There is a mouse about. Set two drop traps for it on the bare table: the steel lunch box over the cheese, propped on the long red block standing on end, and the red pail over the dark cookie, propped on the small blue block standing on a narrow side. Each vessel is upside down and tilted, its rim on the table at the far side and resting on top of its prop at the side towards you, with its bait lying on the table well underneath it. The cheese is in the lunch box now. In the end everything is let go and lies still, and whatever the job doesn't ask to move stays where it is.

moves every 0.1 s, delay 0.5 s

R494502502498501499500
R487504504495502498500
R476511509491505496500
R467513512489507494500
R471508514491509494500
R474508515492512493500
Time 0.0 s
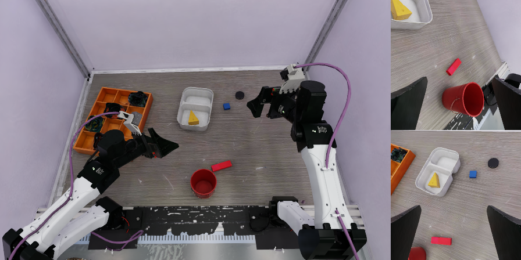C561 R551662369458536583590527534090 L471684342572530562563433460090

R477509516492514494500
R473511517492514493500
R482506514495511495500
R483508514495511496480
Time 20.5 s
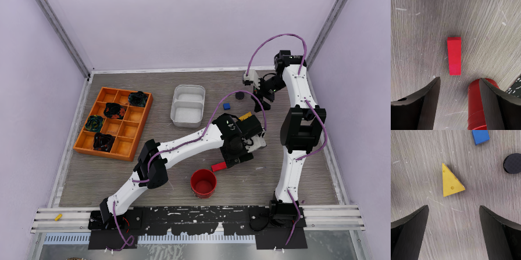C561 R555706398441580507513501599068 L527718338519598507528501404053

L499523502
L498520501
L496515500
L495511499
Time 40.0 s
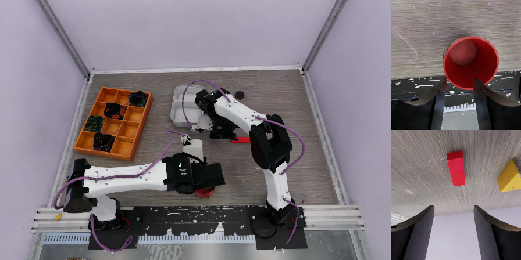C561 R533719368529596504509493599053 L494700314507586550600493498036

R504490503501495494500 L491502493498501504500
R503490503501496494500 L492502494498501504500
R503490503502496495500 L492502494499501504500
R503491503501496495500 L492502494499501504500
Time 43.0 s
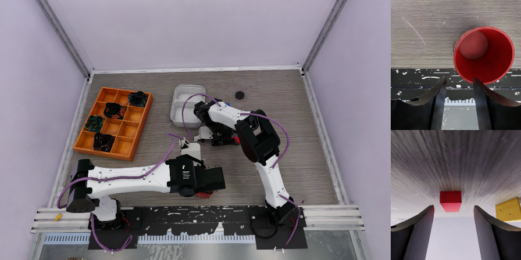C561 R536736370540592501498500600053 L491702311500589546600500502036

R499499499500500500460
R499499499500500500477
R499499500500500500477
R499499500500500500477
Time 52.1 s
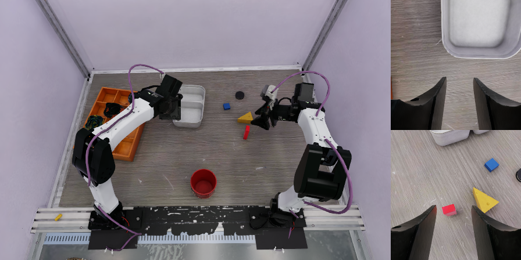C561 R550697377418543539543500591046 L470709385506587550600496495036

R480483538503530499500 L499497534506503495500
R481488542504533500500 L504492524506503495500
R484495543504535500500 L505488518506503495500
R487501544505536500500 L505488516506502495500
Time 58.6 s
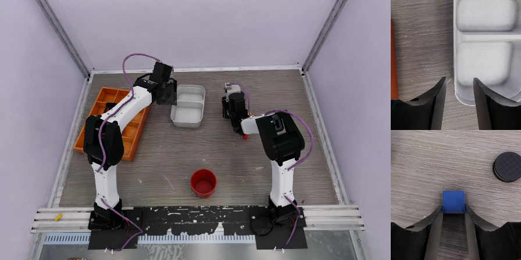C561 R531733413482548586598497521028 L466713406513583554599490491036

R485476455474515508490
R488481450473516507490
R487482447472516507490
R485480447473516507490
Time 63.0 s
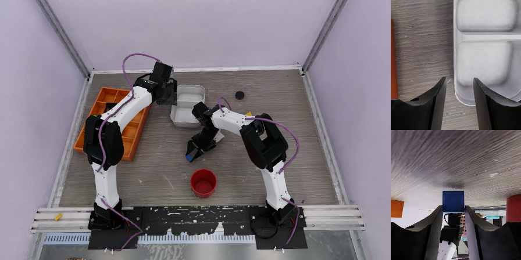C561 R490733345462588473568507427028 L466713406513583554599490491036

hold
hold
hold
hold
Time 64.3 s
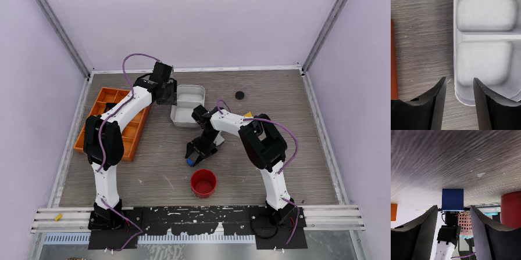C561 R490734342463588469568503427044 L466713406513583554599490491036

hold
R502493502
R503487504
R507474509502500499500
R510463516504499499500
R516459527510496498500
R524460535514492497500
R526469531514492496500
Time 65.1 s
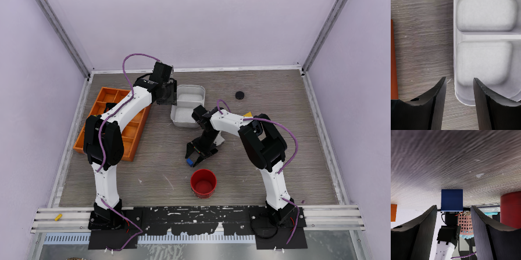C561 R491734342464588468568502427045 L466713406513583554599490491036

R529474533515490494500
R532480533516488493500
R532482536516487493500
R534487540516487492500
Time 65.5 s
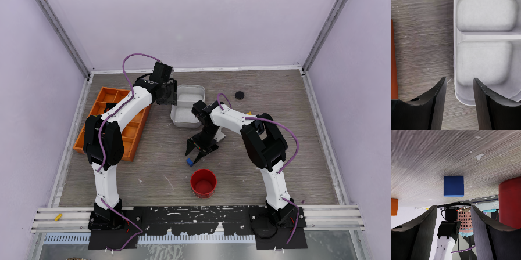C561 R492727345466588468570502428045 L466713406513583554599490491036

R536492541515487491500
R537494541515487490500
R538493542516487490527
R538492544517487490527
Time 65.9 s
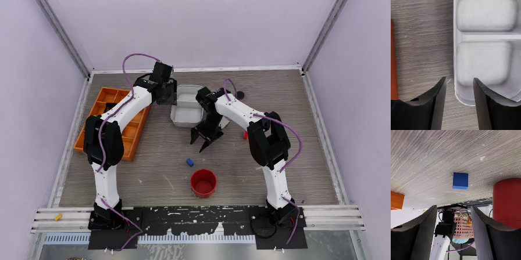C561 R499718356470593479576510436045 L466713406513583554599490491036

R538492545517486491520
R531494535513489492500
R531495535513489492500
R532495536513489492500
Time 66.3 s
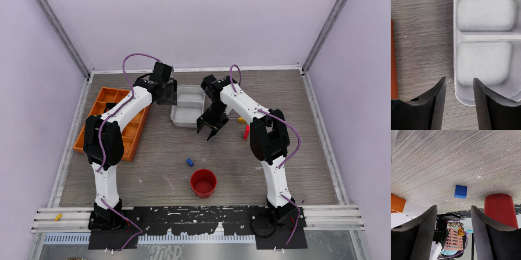C561 R505717366476596487582512444048 L466713406513583554599490491036

R534494543515488491500
R530494538514491493500
R531495539514491492500
R532495539514490492500
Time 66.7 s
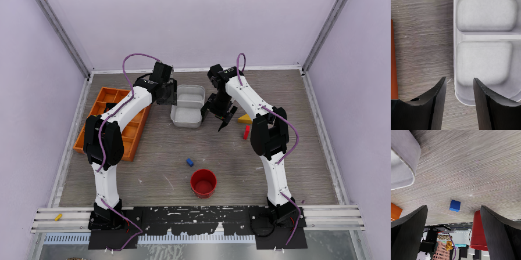C561 R514715378483599497588514455072 L466713406513583554599490491036

R533494548517489492500
R530496540515491492500
R532496540515491492500
R531495544517490492500
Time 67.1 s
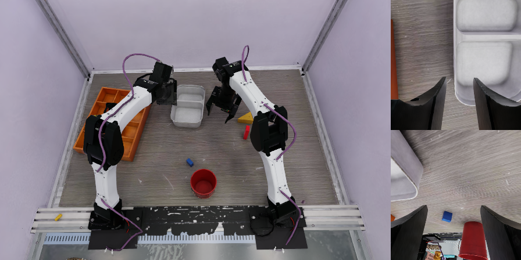C561 R520714386487599504592514463072 L466713406513583554599490491036

R533494553520488492500
R527494545517491493500
R530495546518491492500
R530495548519490492500
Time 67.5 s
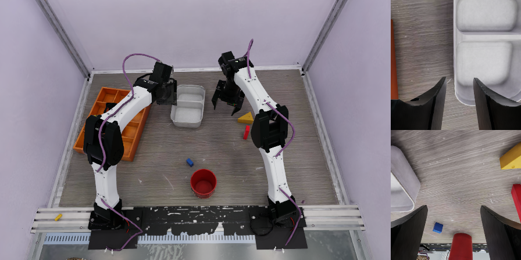C561 R527714395491599512595512472072 L466713406513583554599490491036

R531495552521489492500
R531495553521489492500
R529495551521491492500
R525494546519492492500
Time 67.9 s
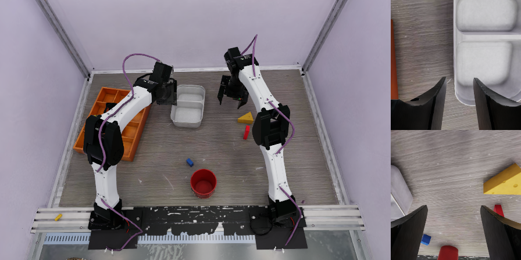C561 R533714404493598520598511482072 L466713406513583554599490491036

R521494541518493493500
R518495535516494494500
R517496530513496494500
R517495527512497495500
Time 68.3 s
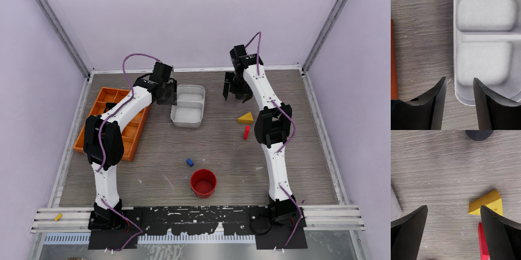C561 R540716412495596529599508493072 L466713406513583554599490491036

R516491527513498495500
R516492527513498496500
R516493526512498496500
R516491525512498496500
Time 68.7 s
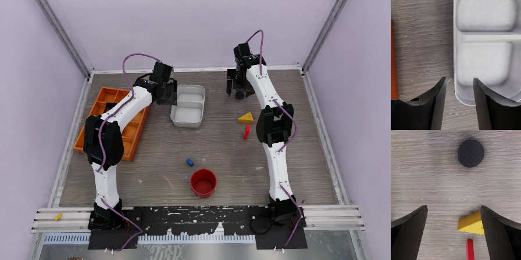C561 R543717419495593538600505501072 L466713406513583554599490491036

R514488524512499496500
R511488520510500497500
R510488517509501497500
R510488516509501497500
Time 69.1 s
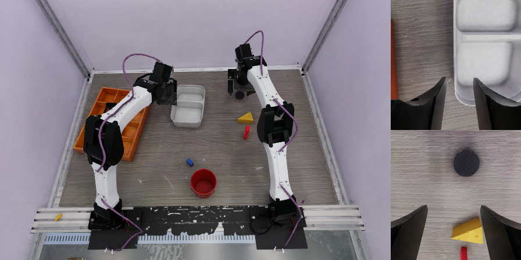C561 R545719422495591541600503506072 L466713406513583554599490491036

R510488516509501497500
R510488516509501497500
R509487514508502498500
R507488511506502499500
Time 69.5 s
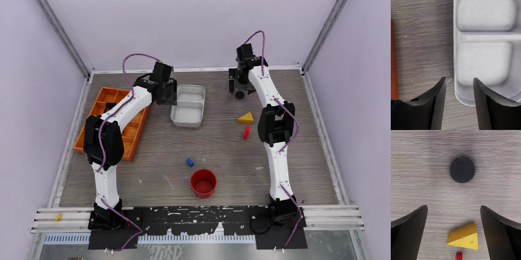C561 R546719424495590543600502507072 L466713406513583554599490491036

R504489507504501499500
R501490503
R499491502
R498491501
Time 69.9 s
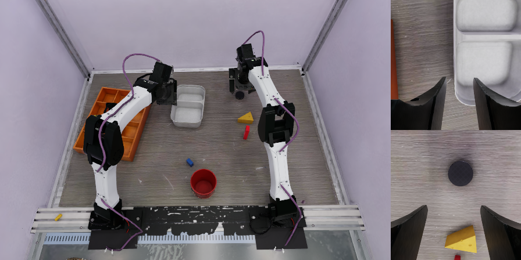C561 R547719426496589546600500508072 L466713406513583554599490491036

R497491501
R497492501
R498493501
R499495500
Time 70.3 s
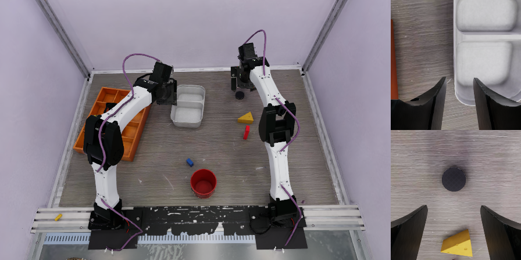C561 R549718428498588548600498506072 L466713406513583554599490491036

R499498498
R499499498
R500499498
R500499498
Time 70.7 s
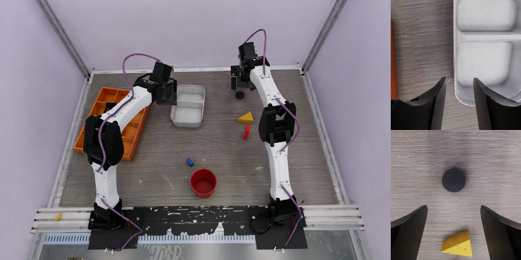C561 R549717428498587549600498506072 L466713406513583554599490491036

R500499498
R499499498
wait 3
R500502500
hold
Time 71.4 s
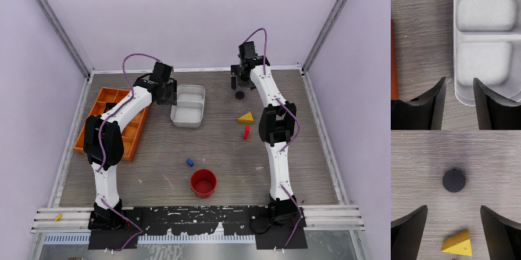C561 R549716428498587550600498506072 L466713406513583554599490491036

R500510502
R499518505
R498532509
R498547513
R498554512
R498559512
R498565512
R498562509497500500500
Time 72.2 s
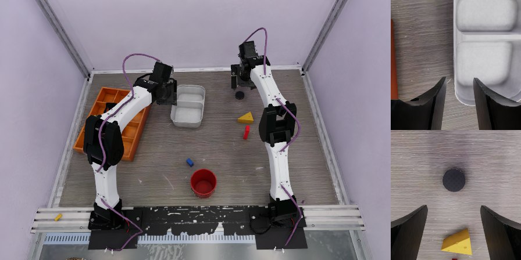C561 R549716429498586551600499506072 L466713406513583554599490491036

R499556505496500500500
R500545501496500500500
R500535502497500500500
R500533500496500500500
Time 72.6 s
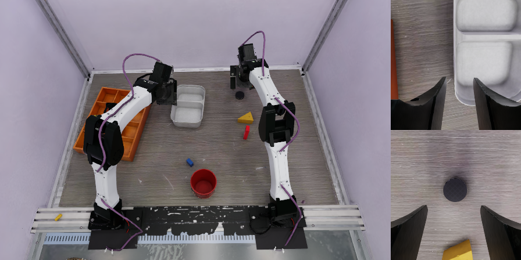C561 R548722432498585553600499506072 L466713406513583554599490491036

R500534498495500500500
R500534498495500500500
R500534498495500500500
R501532497495500499460
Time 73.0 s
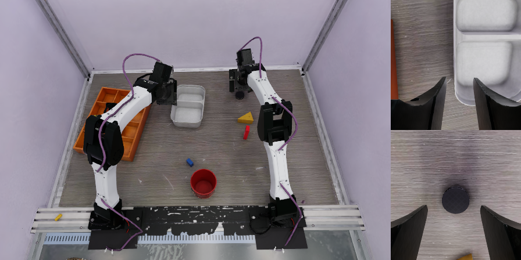C561 R548727434498585553600499506072 L466713406513583554599490491036

R501524497496500499460
R501511498498500500460
R501504499500500500460
R501504498499500500460
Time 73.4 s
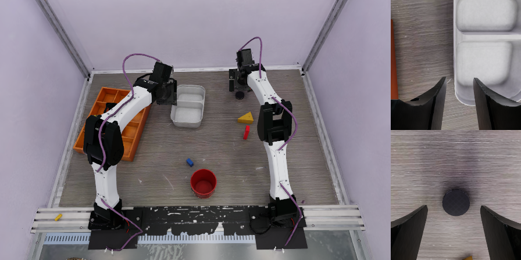C561 R548728434498584553600499506072 L466713406513583554599490491036

R501504497499500500460
R501504496
R501504496
R501497495
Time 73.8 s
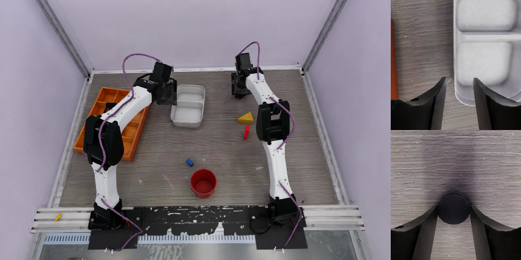C561 R548734434498586551600499506043 L466713406513583554599490491036

R500490495
R492476486
R485462476496500500490
R474452461496500500490
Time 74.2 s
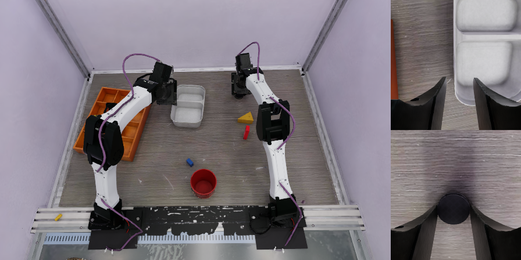C561 R548734434498585552600499506043 L466713406513583554599490491036

R465441448496500501490
R466442459
R466439468504500501490
R473446474505502501490
R477457466503503499490
R482463472502503499490
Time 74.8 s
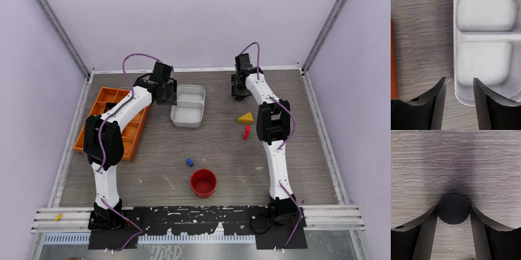C561 R546734428498589546600499506043 L466713406513583554599490491036

R478462471504502499490
R476460471505502500490
R474461464505503500490
R478461475506503500490
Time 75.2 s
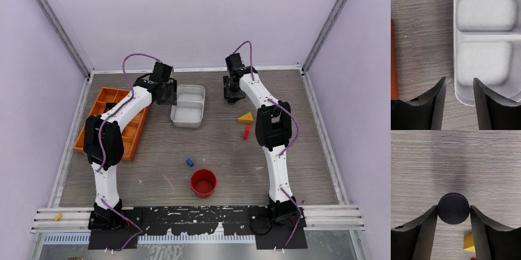C561 R536724418496590544600501508043 L466713406513583554599490491036

R476462475507503501490
R477466474506503501490
R476470466505503500490
R479469475506503500490
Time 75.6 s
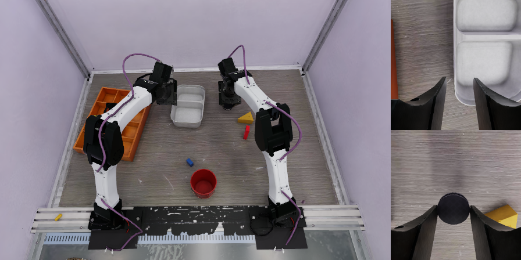C561 R530723408497591541600500508043 L466713406513583554599490491036

R477470474507502501490
R477472472507503501490
R476475466506504500490
R479474476507503501490
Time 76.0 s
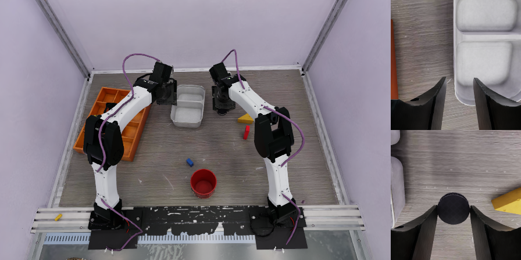C561 R523720400497591541600499508043 L466713406513583554599490491036

R477475476508503501490
R479479474508504501490
R476481470508504501490
R478479477508503502490
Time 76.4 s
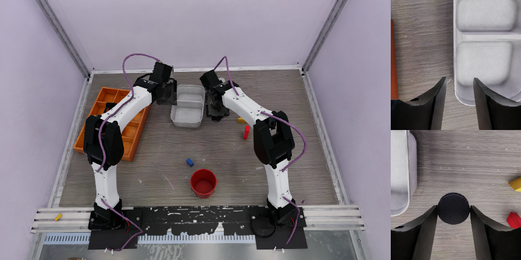C561 R516719390498591541600499508043 L466713406513583554599490491036

R477480478508503503490
R479483479509504503490
R476487473509504502490
R479484478508502502490
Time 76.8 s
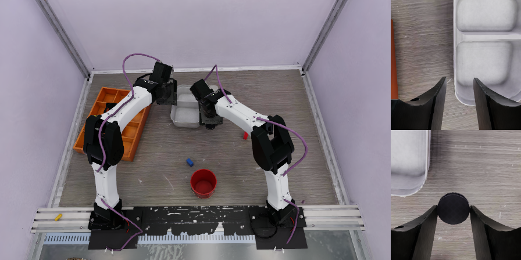C561 R509720381499591541600498508043 L466713406513583554599490491036

R478486479508502503490
R479489481509504503490
R478495477509504503490
R480491481509503503490
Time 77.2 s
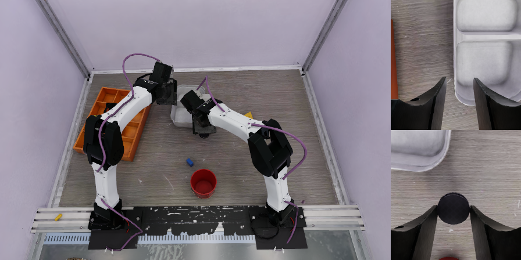C561 R503722372499591542600497508043 L466713406513583554599490491036

R481494485508503503490
R485496492508504503490
R487499493508504503490
R487502491507502502490
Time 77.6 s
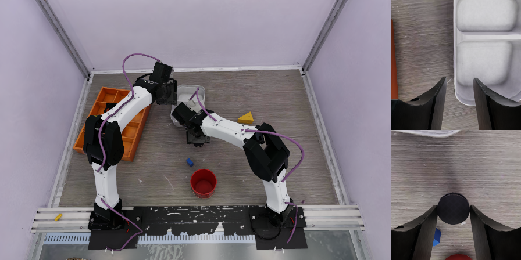C561 R496726364499590543600497509043 L466713406513583554599490491036

R490503494507502501490
R493502499506502501490
R496503503506502500490
R497503503505502500490
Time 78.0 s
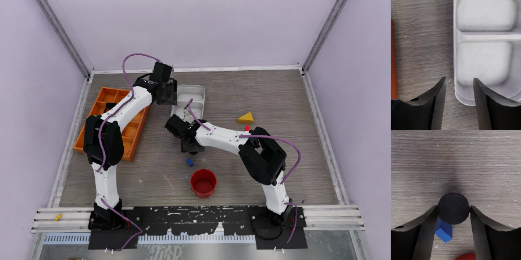C561 R491730357498589545600499508043 L466713406513583554599490491036

R497503503505502499490
R497500503505501499490
R498500503504501499490
R499503501504501499490
